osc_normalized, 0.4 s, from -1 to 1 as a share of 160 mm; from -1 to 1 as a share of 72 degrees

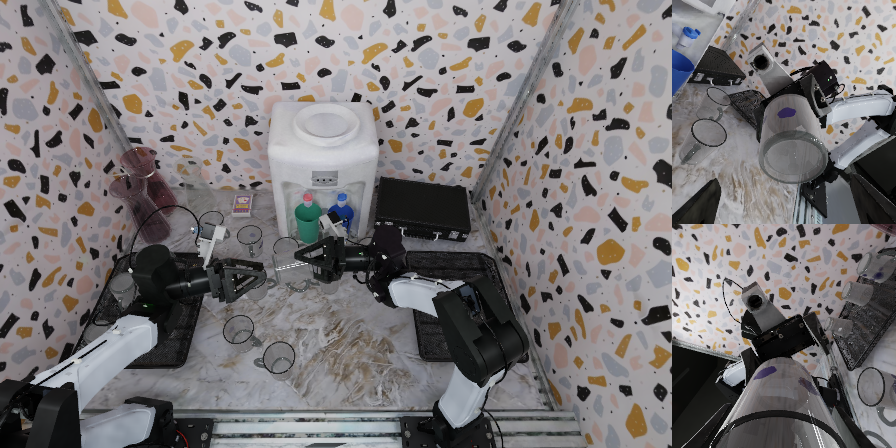R 292 16 256, -8 100 5, 24 7 -97, 71. L 264 106 252, 28 -96 -1, -67 -20 72, 97. Camera -127 -31 872, 65 -3 -76, -1 -100 4

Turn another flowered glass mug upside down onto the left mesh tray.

[0.000, -0.001, 0.003, 0.000, 0.000, 0.000, -0.08, 0.000, 0.000, 0.000, 0.000, -0.001, -0.002, -0.99]
